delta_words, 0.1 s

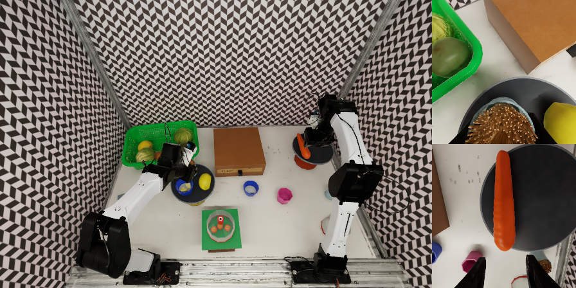R 397 693 556, -1 98 18, 100 1 -1, 44. L -124 738 473, 32 76 57, 87 1 -50, 48. Camera 892, -1 77 63, 100 2 0

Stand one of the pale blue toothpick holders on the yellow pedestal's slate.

R right 0 close 1 L right 0 tipaway 0 close 44
